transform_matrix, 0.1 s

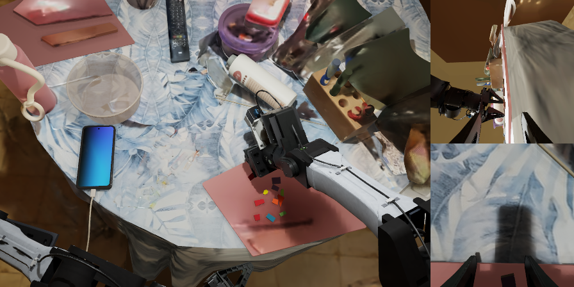R 353 -77 18, 31 31 -90, 70 -71 -1, 56. L 88 -115 14, 81 -58 -3, -1 4 -100, 45. Camera -2 -6 856, 38 4 -92, 28 -96 8
right matrix: 0.642 0.703 0.306 0.353 0.631 -0.711 0.310 -0.077 0.435 -0.006 -0.900 0.018; gripper: 0.056
left matrix: -0.582 -0.013 0.813 0.088 -0.813 0.037 -0.582 -0.115 -0.022 -0.999 -0.032 0.014; gripper: 0.045

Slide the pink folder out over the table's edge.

right matrix: 0.661 0.697 0.279 0.329 0.640 -0.717 0.275 -0.099 0.392 -0.003 -0.920 0.012; gripper: 0.057
left matrix: -0.581 -0.013 0.814 0.088 -0.814 0.036 -0.580 -0.115 -0.022 -0.999 -0.032 0.014; gripper: 0.044
